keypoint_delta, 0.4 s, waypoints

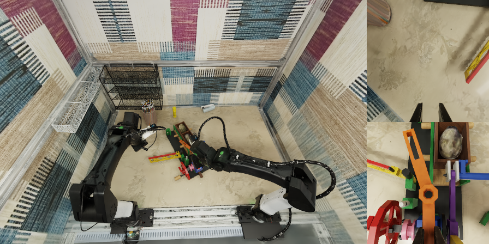R 64 741 366, -29 80 52, 87 0 49, 12. L -226 701 426, 3 92 39, 60 30 -74, 18. Camera 889, 0 78 63, 100 0 0

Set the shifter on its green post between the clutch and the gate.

R492499486494495500471496491 L500500501500500500501500500
